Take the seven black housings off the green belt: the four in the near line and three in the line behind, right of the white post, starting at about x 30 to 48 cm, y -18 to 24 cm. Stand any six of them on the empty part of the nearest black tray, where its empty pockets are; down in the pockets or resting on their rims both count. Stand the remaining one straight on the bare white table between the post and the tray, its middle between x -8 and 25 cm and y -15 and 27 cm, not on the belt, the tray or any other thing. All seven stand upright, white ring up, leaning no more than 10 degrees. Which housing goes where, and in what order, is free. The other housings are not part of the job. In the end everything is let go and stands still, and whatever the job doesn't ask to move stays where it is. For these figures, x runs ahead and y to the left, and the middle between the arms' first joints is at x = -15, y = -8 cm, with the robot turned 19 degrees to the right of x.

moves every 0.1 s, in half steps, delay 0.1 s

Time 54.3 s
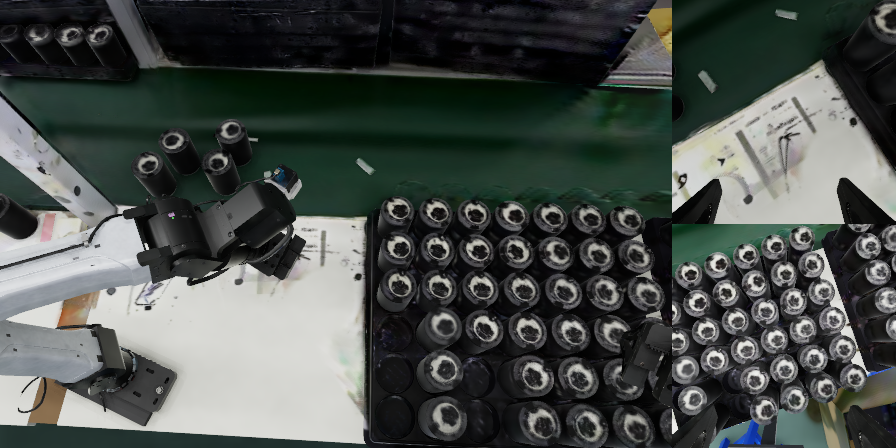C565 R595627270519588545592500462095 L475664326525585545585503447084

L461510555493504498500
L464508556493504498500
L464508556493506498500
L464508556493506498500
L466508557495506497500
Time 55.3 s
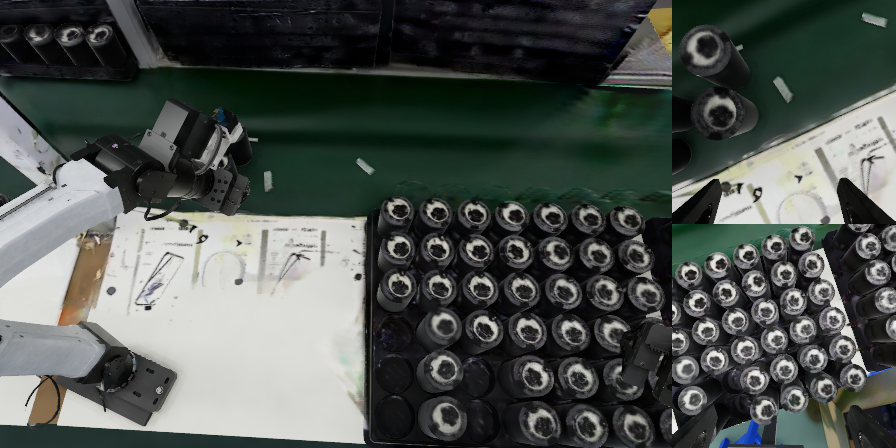C565 R595627270519588545592500462095 L450667351518588543589504455084

L494504551499510492500
L499508549499510492500
L502510546499510492500
L497512547499508492500
L499508542499506492500
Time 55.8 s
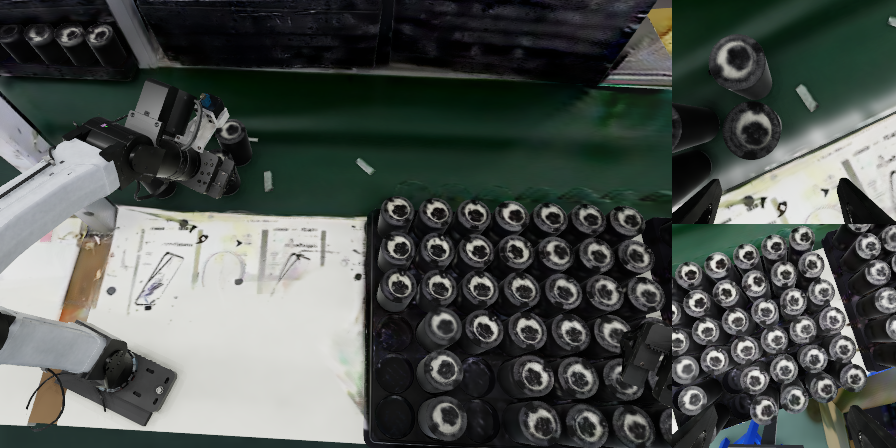C565 R595627270519588545592500462095 L443670361518589542589504455084

L506506536501506491500
L511506532501508491500
L508508531501506491500
L508510529501506491500
L509510528501506491500
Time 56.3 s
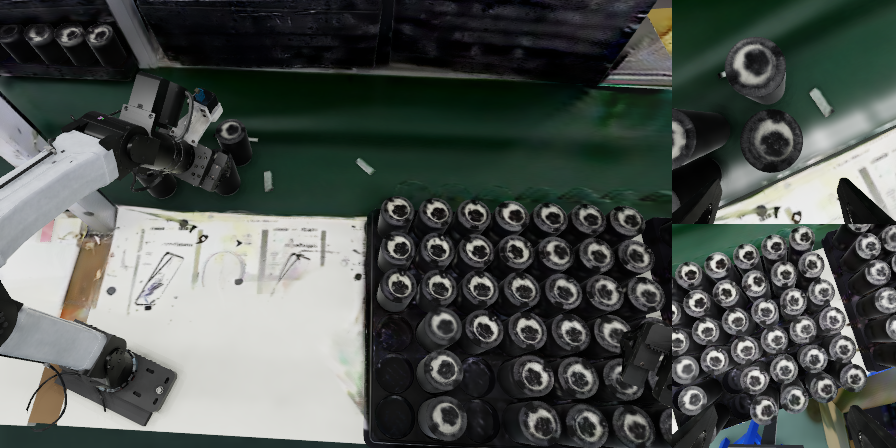C565 R595627270519588545592500462095 L440671364518589542589504454084

L509510527499506492500
L509514527499506492500
L509512522499504492500
L515506520499504490500
L516502516499504490500
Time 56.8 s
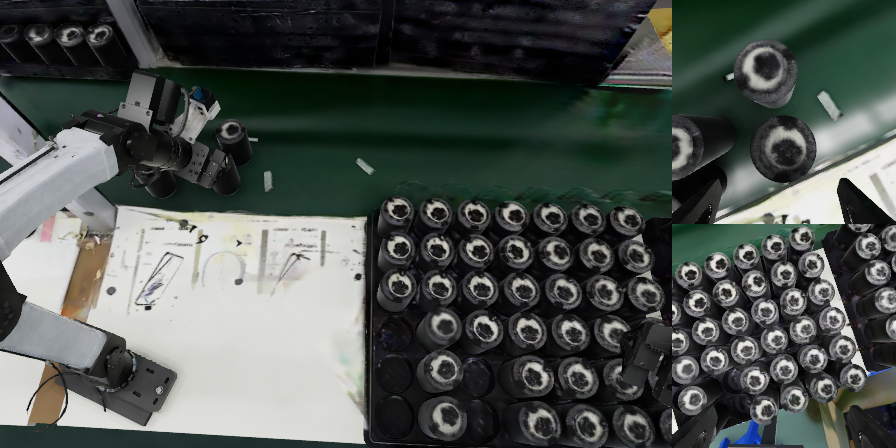C565 R595627270519588545592500462095 L439673366518589543589504454084

L517504513499504492500
L515504514499504492500
L515504514499504492500
L515502512497504492500
L509498510500502494500
